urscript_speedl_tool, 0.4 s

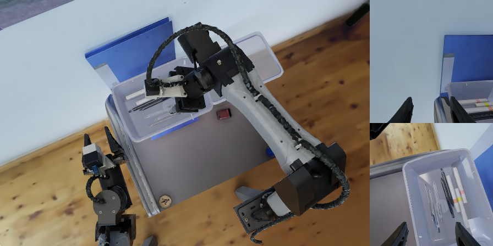R -34 685 181, -56 82 -13, -18 3 98, 59. L -219 685 91, -35 1 94, 94 0 35, 49. Camera 864, 0 98 17, 100 0 0

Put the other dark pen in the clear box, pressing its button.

speedl(in_tool([0.001, -0.001, 0.000, 0.00, 0.00, 0.01]), a=5) # right
rq_move(90) # right
speedl(in_tool([-0.002, 0.000, -0.001, 0.00, -0.01, 0.00]), a=5) # left
rq_move(117) # left
